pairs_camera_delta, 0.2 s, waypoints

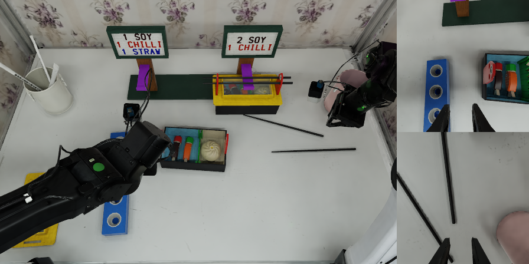R 368 -36 753, -19 36 91, 40 -82 41, 24. L -145 41 646, -7 -20 98, 100 2 8, 26. Camera 717, 0 -49 -87

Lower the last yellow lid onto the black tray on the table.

R: position x=-5 y=+12 z=-2 rotation rx=-1.9 ry=-4.7 rz=-3.2 grip=+1 | L: position x=-82 y=+40 z=-6 rotation rx=-11.6 ry=-3.4 rz=+1.4 grip=-1
